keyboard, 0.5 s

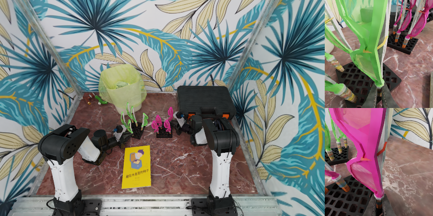R 67 759 482, -79 26 56, 58 1 82, 9. L -179 755 393, 77 25 58, 60 0 -80, 10. Camera 793, 1 79 62, 100 -1 0

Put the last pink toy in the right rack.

R> d1 f1 s1 z17 L> a1 f2 s1 z17
